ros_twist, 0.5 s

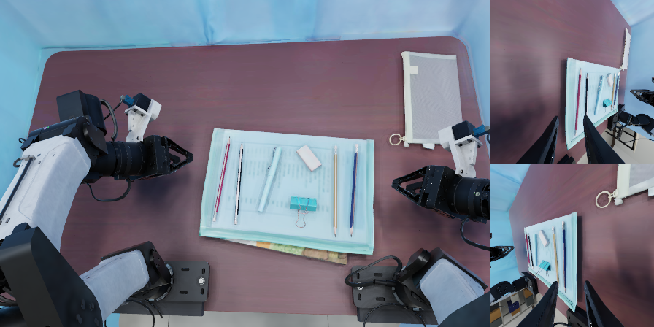R 165 -219 89, 34 58 -74, -10 -76 -64, 37. L 218 185 89, 26 -60 -75, -4 -79 62, 37. Camera -6 1 710, 33 9 -94, 3 -100 -9

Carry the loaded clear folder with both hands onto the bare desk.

right_twist: {linear: {x: -0.015, y: 0.017, z: -0.046}, angular: {x: 0.08, y: -0.04, z: -0.04}}
right_gripper: {position: 0.037}
left_twist: {linear: {x: -0.017, y: -0.012, z: -0.046}, angular: {x: -0.08, y: 0.01, z: 0.01}}
left_gripper: {position: 0.036}
